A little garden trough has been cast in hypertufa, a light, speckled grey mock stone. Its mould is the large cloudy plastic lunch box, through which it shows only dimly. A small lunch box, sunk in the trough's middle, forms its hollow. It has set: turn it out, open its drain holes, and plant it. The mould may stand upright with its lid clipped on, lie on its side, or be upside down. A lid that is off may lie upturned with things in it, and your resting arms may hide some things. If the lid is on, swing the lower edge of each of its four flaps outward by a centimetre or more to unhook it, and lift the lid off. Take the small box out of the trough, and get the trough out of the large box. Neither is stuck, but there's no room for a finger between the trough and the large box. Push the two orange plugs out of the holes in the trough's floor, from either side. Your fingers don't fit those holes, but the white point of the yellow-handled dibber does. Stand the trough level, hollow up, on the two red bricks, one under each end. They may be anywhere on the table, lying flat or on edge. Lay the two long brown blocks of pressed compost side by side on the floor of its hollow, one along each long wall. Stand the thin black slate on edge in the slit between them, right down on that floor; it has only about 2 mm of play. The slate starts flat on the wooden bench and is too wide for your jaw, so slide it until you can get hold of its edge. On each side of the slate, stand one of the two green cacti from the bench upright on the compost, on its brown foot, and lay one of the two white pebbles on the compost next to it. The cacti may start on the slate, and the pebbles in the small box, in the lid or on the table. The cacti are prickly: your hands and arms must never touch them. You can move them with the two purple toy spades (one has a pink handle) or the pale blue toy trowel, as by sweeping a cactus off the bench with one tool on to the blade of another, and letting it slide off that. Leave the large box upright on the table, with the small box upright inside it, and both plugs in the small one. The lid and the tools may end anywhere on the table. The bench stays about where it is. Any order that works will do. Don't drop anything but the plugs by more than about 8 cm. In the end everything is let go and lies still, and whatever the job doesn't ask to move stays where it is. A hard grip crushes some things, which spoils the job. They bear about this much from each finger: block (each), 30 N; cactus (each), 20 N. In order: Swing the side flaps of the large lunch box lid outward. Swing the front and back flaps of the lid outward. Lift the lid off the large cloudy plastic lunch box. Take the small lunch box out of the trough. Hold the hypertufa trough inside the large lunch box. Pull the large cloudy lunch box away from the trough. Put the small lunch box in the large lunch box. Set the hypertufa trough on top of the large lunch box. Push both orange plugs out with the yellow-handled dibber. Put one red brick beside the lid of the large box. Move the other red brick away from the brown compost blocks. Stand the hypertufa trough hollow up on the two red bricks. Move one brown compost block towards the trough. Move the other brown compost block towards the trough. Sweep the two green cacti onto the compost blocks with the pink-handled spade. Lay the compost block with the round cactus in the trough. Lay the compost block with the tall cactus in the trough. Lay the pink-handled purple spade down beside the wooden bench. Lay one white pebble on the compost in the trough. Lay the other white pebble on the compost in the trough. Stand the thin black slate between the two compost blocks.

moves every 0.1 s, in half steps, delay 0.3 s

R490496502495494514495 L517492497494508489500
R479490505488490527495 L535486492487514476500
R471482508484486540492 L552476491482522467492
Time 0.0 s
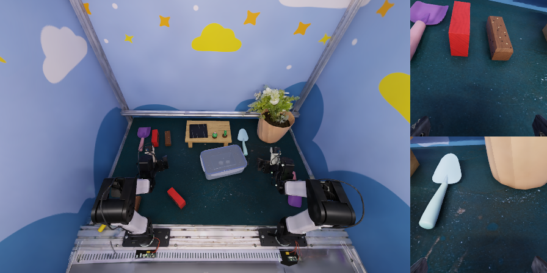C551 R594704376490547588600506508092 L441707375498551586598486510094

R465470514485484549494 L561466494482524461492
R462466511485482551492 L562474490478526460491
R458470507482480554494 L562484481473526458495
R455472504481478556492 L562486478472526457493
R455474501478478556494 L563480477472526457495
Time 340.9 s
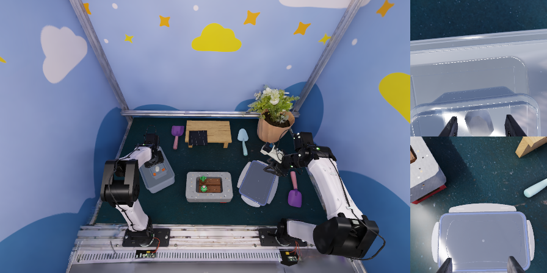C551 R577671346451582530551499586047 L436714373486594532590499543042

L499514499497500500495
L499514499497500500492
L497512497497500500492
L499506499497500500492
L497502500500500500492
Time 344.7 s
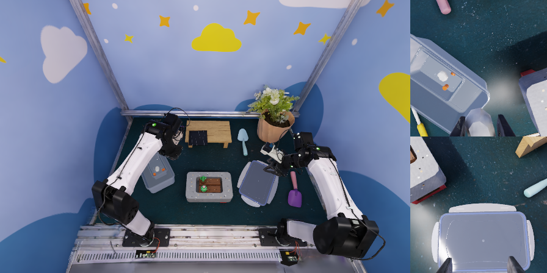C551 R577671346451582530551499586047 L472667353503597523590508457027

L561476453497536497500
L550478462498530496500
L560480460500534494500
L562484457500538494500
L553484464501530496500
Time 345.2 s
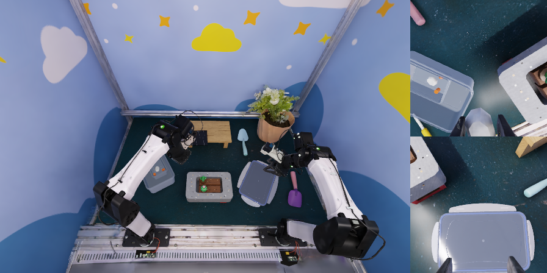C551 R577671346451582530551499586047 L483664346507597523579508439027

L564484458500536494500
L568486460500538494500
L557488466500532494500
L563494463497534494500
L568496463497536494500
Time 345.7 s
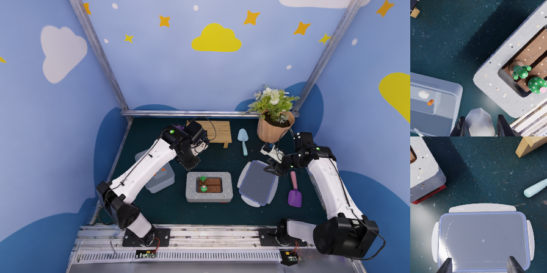C551 R577671346451582530551499586047 L493663340511597521564509424027

L557494471498530496500
L567500464496536496500
L568504463494538497500
L556500470496532496500
L561512464492536500500
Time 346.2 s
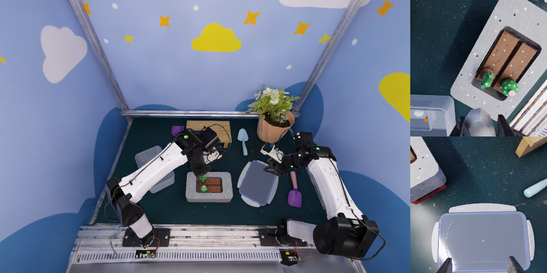C551 R577671346451582530551499586047 L504666334514598516547508412027

L561520464489540503500
L549514472490532502500
L541526468489534503500
L530524471489532503500
L530528474489532503500
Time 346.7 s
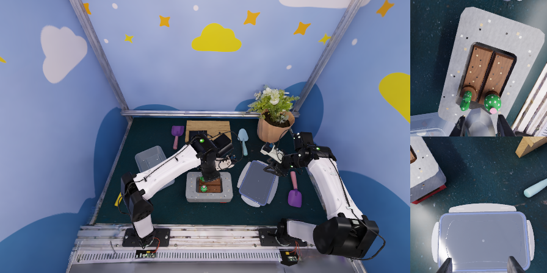C551 R577671346451582530551499586047 L516671329512599509526506404027

L526520475490526502500
L521518481491520497500
L515512484494516495500
L512516484494514495500
L511518483494512497500
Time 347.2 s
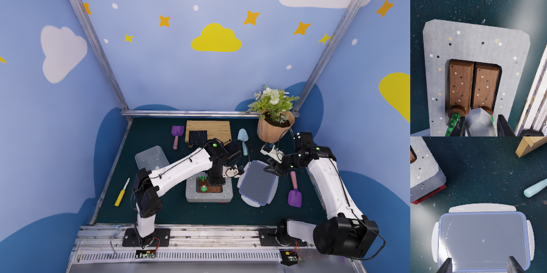C551 R577671346451582530551499586047 L519677327508600503511502401027

L511514483496510496500
L512514484496510496500
L509514484493510496500
L509512484493510496500
L509508484493508496500
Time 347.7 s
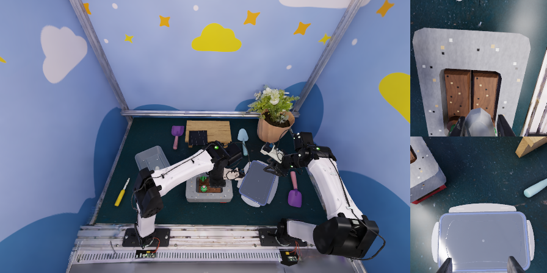C551 R577671346451582530551499586047 L520682326508600503505502400027

L507506484494506497500
L507502484494504497500
L505500483494504497500
L504500484493504499500
L502500483493504499500
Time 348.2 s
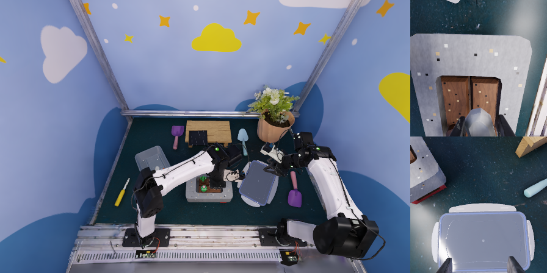C551 R577671346451582530551499586047 L521683326509600502503502400027

L501500484493502499500
L500500489
L497500492
L497500494
L497498497
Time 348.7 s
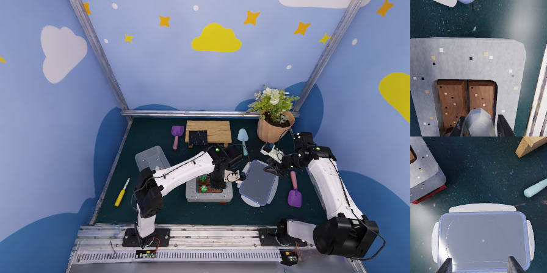C551 R577671346451582530551499586047 L522683325511599500501500400027

hold
hold
hold
hold
hold
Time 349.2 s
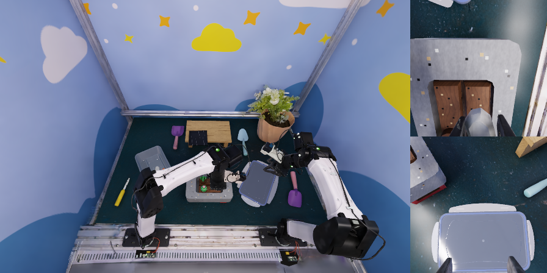C551 R577671346451582530551499586047 L522683324511599499501499400027

L501512501
L500520503
L499528501
L504522504
L510516507505500494500
L512510508505500494500
L510510507505500494500
L509510508505500494500
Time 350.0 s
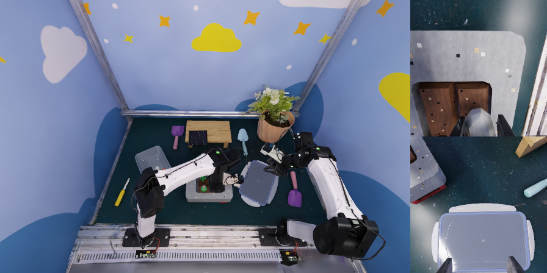C551 R577671346451582530551499586047 L520689323507600497501497400027

L507508507505500494500
L507502507505500494500
L507502507504500496500
L506502508504500496514
L506502508504500496509
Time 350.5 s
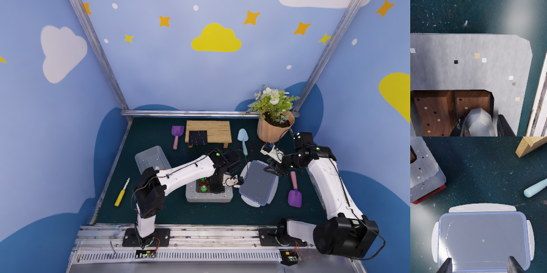C551 R577671346451582530551499586047 L521691323508600498501498400027

L506500508
L504496507
L503494506
L500494503
L499496501
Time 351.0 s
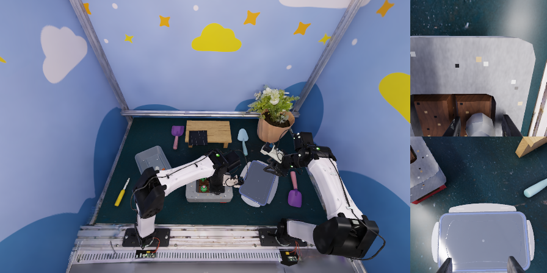C551 R577671346451582530551499586047 L521692324510600498501498400036

L499496501
L499496501
L499496501
L499496501
L499496501
L499496501
L500496500
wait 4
L499464501
L500428503
L502402513501488499500
L496404519501478501500
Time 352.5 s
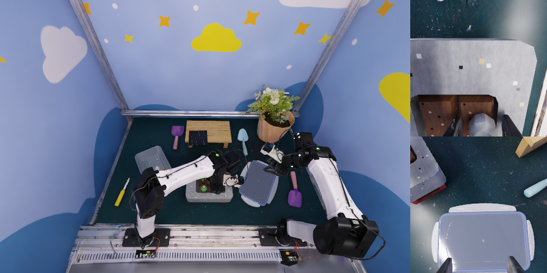C551 R577671346451582530551499586047 L522691324510599499501499400036

L485438519500472503500
L477472522499468501500
L475494526499468501500
L480486530503468494500
L478476532507468490500
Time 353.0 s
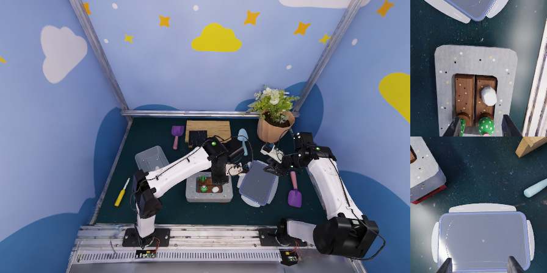C551 R577671346451582530551499586047 L523671327517598506509504401036

L477470533509468487500
L479472537509468487500
L481478540509468487500
L469480550509462487500
L457478561509456487500
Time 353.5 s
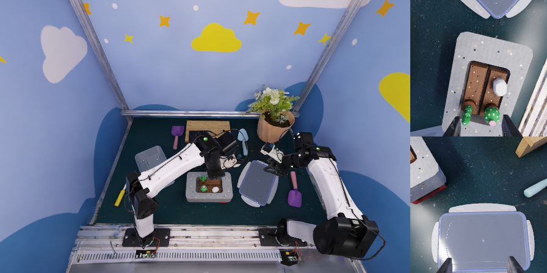C551 R577671346451582530551499586047 L518665332521597513527507404036

L463482551508464488500
L459484552507462490500
L454490552504458493500
L463496545503464494500
L452498548501462496500
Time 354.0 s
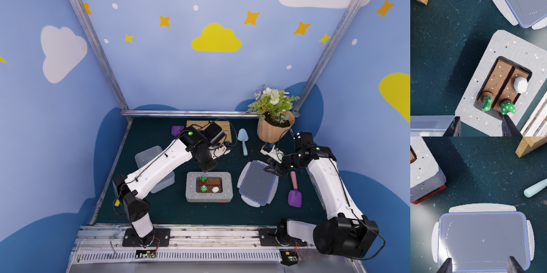C551 R577671346451582530551499586047 L510660340524594523547509412036

L445498547500460497500
L455500540500466497500
L445504541497462500500
L439506539496458502500
L450506533496466502500
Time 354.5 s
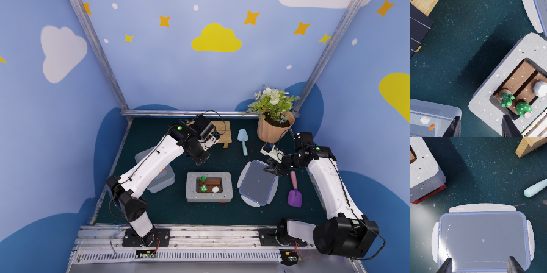C551 R577671346451582530551499586047 L500659349520594528567508426036

L440508537494460503500
L436510539492458503500
L449510534494466503500
L442518539490462505500
L437530537486460506500
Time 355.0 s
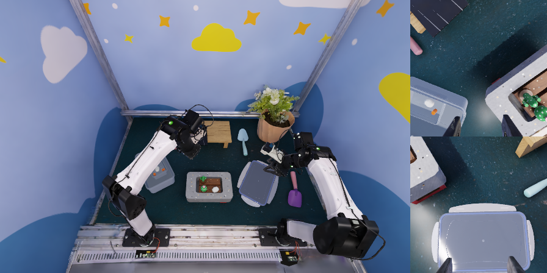C551 R577671346451582530551499586047 L489659354513595529581507442036

L450530533487466505500
L440536534492462503500
L439538533496460502500
L451536528499466501500
L440538532503460500500
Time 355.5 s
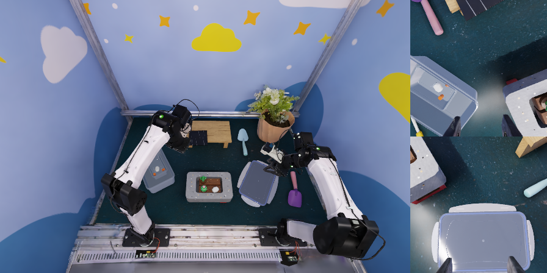C551 R577671346451582530551499586047 L477660360505596527592506461036

L439536533507458498500
L450528530507464498500
L443530531510462498500
L442536530513458498500
L450534524510466498500
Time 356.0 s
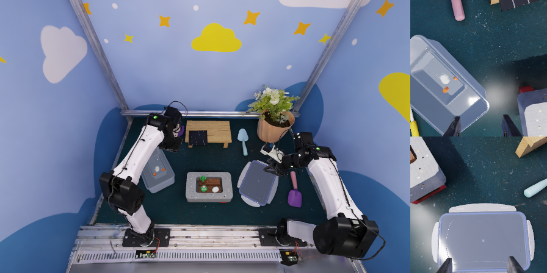C551 R577671346451582530551499586047 L465668363498597524598506484036

L446538526511460497500
L444544527514458497500
L454538520511464497500
L451544517511460500500
L452550518514458500500
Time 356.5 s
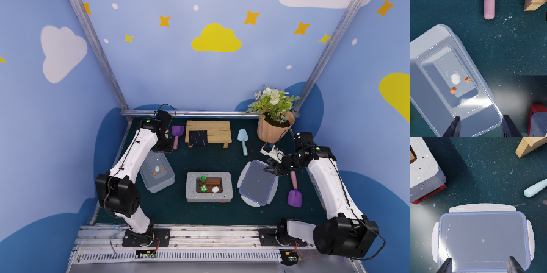C551 R577671346451582530551499586047 L456675365494596526600504505036

L459544514511464500500
L456550511511460500500
L456554511514456500500
L463548507513462498500
L466548507511464500500
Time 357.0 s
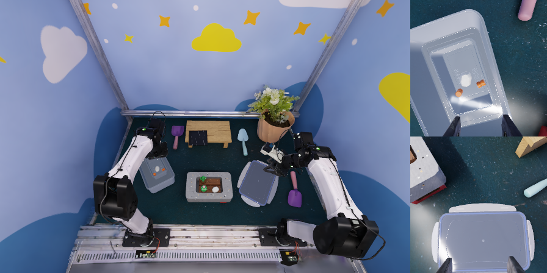C551 R577671346451582530551499586047 L448685364489596527596503526036

L473540511514468500500
L475542509513468501500
L478534509510474501500
L482528513510482501500
L485526513509488503500
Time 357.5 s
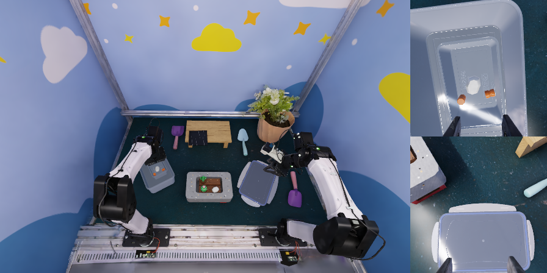C551 R577671346451582530551499586047 L443695362485595527590501544036

L486528509506490503500
L487526507504492504500
L487524507503494503500
L487526507503494503500
L487528507503494503500
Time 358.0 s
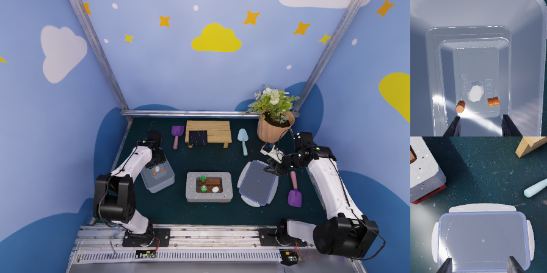C551 R577671346451582530551499586047 L442700363484595529587500549036

L489528506500494503500
L489522506500494503500
L489518506500494503500
L489518503499494504500
L489520500497494503500
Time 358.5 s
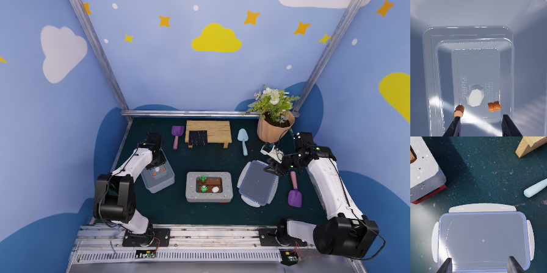C551 R577671346451582530551499586047 L442702363484594530587499549036

L489520500497494503500
L490518499497496503500
L492514500
L496506502
hold
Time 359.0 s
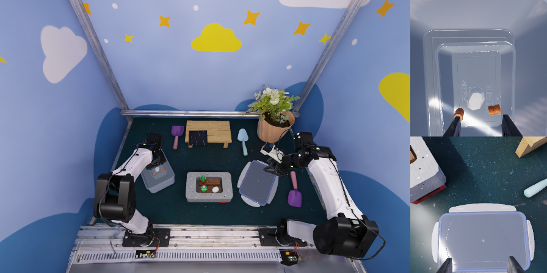C551 R577671346451582530551499586047 L441703363483594530586500551036

hold
hold
hold
L499518501
L496534502
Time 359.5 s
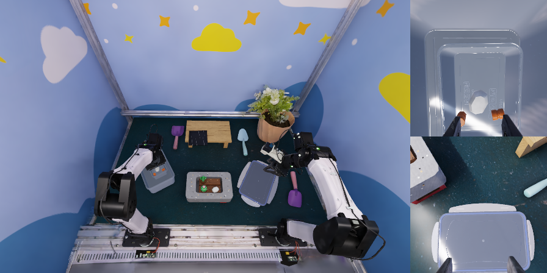C551 R577671346451582530551499586047 L440704364482594530586500551036

L494540500
L496538502
L497526509
L500522511
L500518508
L502518504
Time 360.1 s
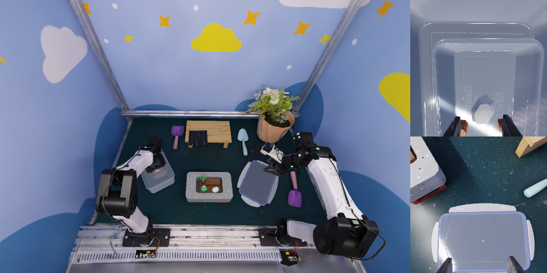C551 R577671346451582530551499586047 L439711363482594528585501552036

L501518501
L501518501
L501520501
L501514501
L501508501
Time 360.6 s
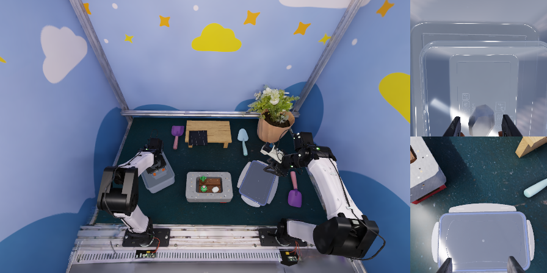C551 R577671346451582530551499586047 L439714364482594529585500553036

hold
hold
L501502499499502499495
L501502499499502499495
L501502499499502499492
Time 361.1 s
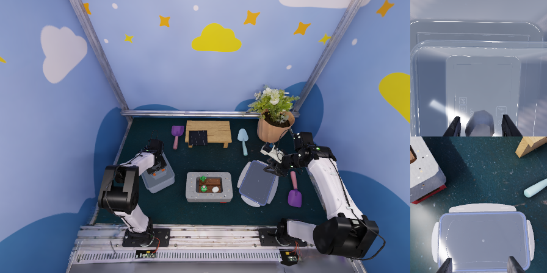C551 R577671346451582530551499586047 L439716364482594530585500553036

L503502497499502499492
L504502498499502499492
L504502498499502499492
L504502498499502499495
L504500498499500499495
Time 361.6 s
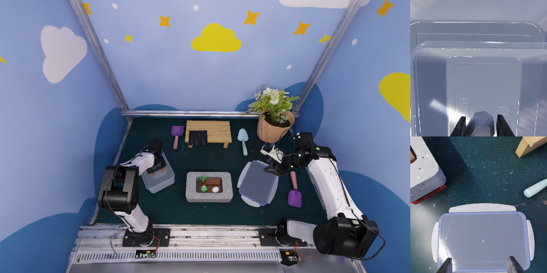C551 R577671346451582530551499586047 L439716364482594529585500552026

L503502497499500499506
L503502497
L501500499
hold
L501464499
L501428499
L501396501
L500370508507500501500
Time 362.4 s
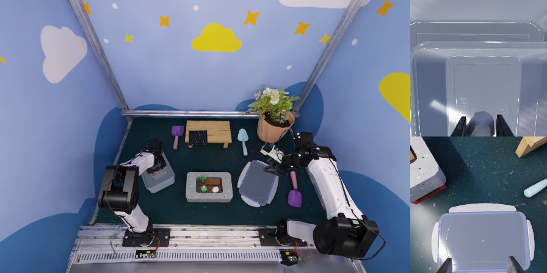C551 R577671346451582530551499586047 L439716364482594529586500552025

L509366514506512503500
L519376512500524503500
L534390513495538506500
L547400514492546506500
L564414511489552506500
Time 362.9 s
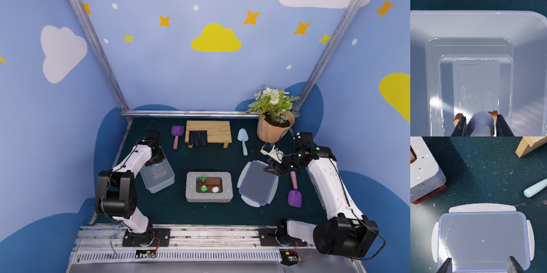C551 R577671346451582530551499586047 L440696367484594530587499549025

L572426505486554506500
L579434495486556506500
L585436489487556507500
L586442485489554506500
L583450482490550507500
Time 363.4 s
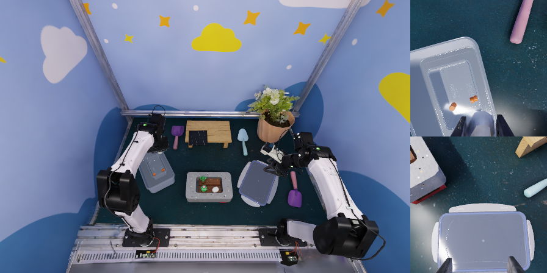C551 R577671346451582530551499586047 L452679372492595531598502520025

L560464483492538506500
L560468480492538506500
L566468480493538504500
L560470483496534504500
L567472478500536503500
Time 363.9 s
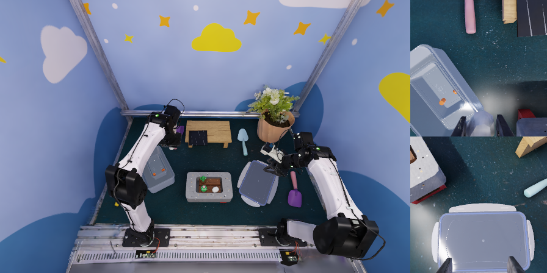C551 R577671346451582530551499586047 L468671371498596526599504490025

L570474475500538503500
L562474481501534501500
L570476481507536498500
L571480477510538498500
L563480480511534497500
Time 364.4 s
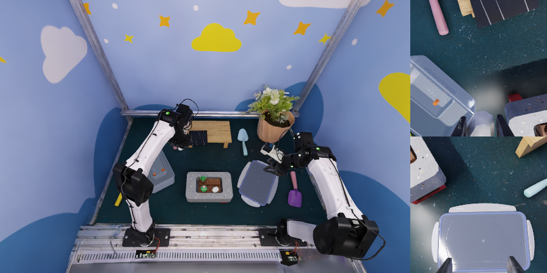C551 R577671346451582530551499586047 L482667367503597524594505467025

L571480477513536495500
L574482476515538492500
L564482478515534492500
L569484474514536494500
L571478471514538491500
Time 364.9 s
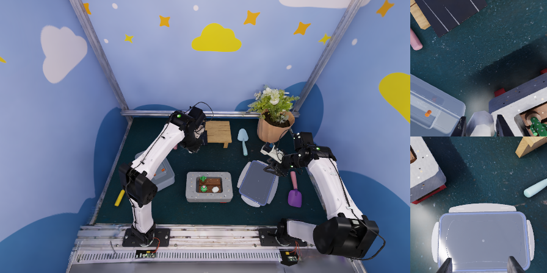C551 R577671346451582530551499586047 L495667362509597524585505447025

L563476474514534491500
L567484467510536493500
L567492461507538496500
L558494467506534497500
L550502467503532500500
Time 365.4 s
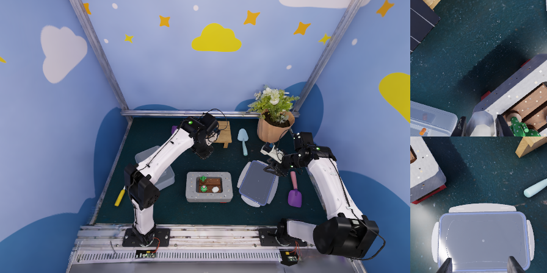C551 R577671346451582530551499586047 L508668355516596522569505428025

L542510473500528503500
L540514472497528506500
L541516468495528506500
L534514464492528509500
L526514461490528510500
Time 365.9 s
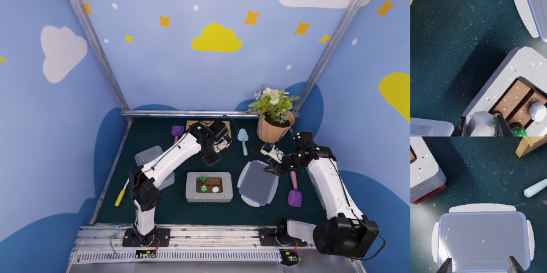C551 R577671346451582530551499586047 L516671349517597518555505417025

L521516460489528512500
L517518458489528512500
L513508468492522509500
L508508474494518503500
L506508481499514499500
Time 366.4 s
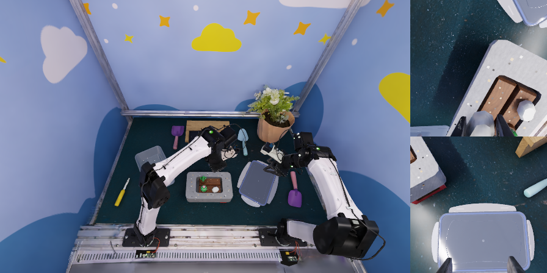C551 R577671346451582530551499586047 L521678341510599506539501408025

L504512481500514497500
L506510481503512497500
L511498486504512493500
L512490487507510490500
L511488488507510490500
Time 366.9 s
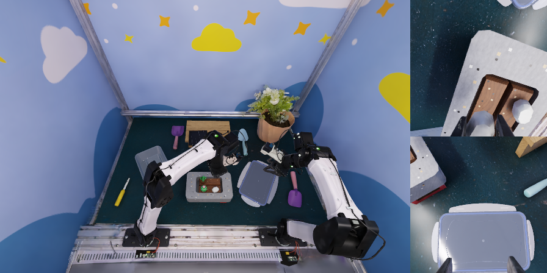C551 R577671346451582530551499586047 L520684338506600500533498405025

L509486487505510491500
L510480490507508490500
L508476491507506490500
L507474493507506490500
L508472494507504490500
